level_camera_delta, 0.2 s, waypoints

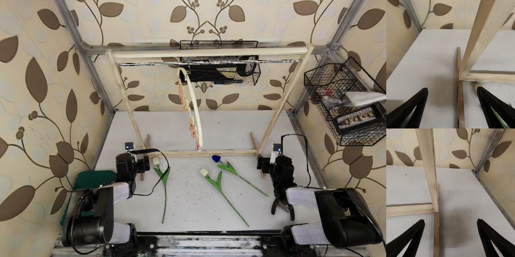R 361 796 481, 16 40 90, 99 -10 -13, 93. L -279 811 485, -7 52 85, 100 -1 9, 93. Camera 892, -1 77 64, 100 1 0

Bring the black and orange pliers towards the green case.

R506516472484503505500 L523473493504517496500
